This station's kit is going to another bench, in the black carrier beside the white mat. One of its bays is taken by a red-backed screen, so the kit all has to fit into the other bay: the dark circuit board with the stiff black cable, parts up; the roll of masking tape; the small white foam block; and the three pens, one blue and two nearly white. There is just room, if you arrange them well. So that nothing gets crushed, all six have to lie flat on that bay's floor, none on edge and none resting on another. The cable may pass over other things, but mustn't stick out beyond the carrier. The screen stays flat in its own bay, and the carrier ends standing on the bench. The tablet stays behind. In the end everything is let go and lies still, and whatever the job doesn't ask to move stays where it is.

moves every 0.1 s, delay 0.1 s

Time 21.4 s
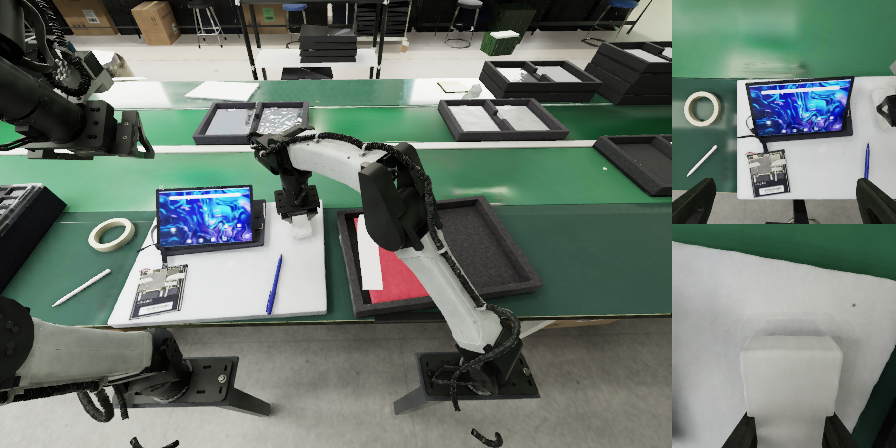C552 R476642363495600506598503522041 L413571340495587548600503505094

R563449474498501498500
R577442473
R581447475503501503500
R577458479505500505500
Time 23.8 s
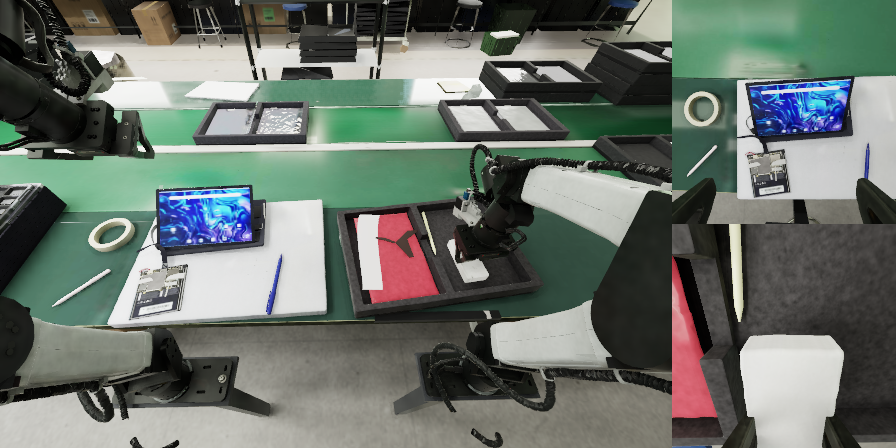C552 R575636328499600501599501510041 L413571340495587548600503505094

R499497500503498501500
R499496501503499500500
R499497501
hold
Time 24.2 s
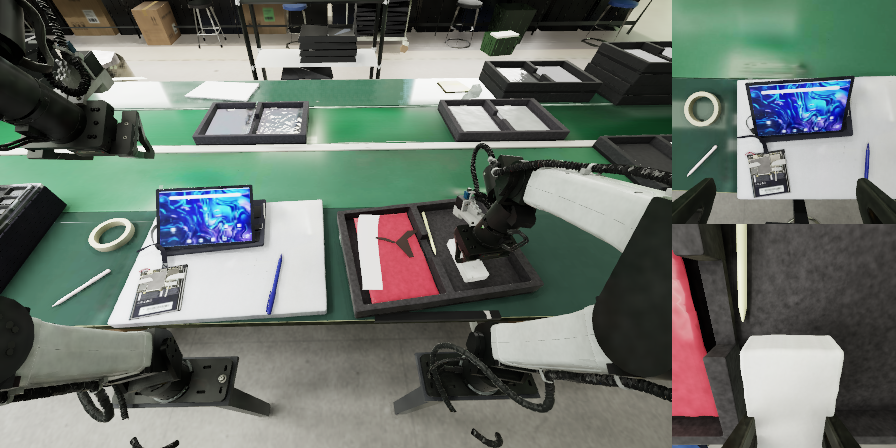C552 R575636329498600504599501512041 L413571340495587548600503505094

hold
hold
hold
R500507499
R500514498
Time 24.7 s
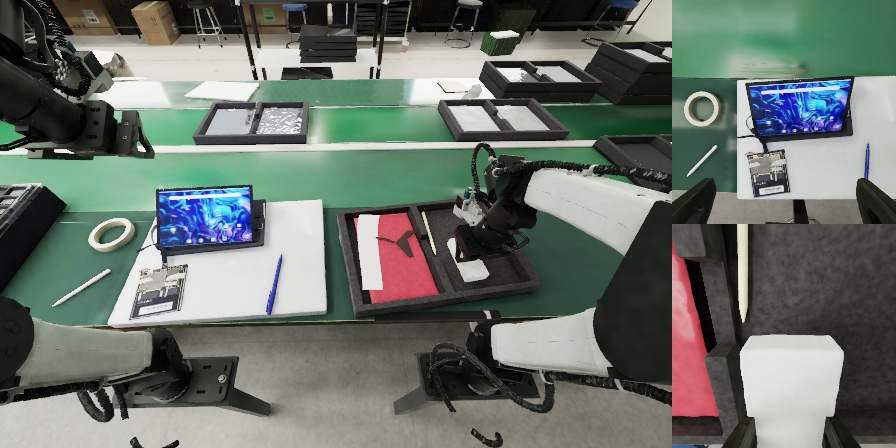C552 R575636329498600505599501512041 L413571340495587548600503505094

R498519497
R496521498
R496519500
R496518500
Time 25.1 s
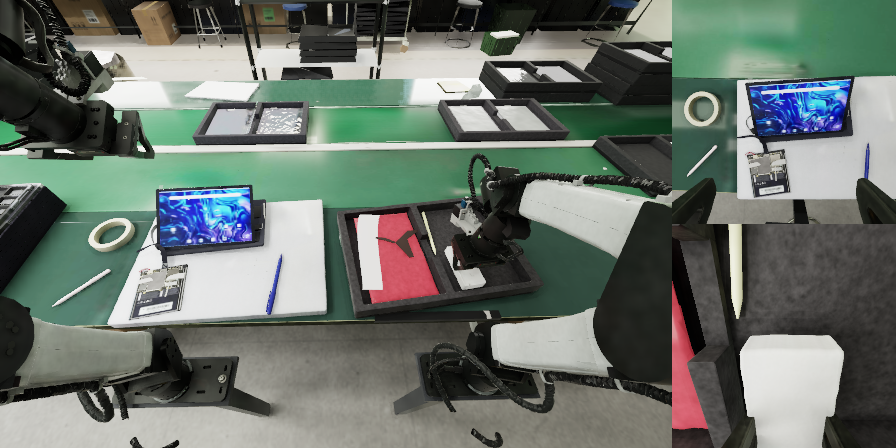C552 R574641326498600504599501512041 L413571340495587548600503505094

R496515502
R497513503
R498509503
R499507502
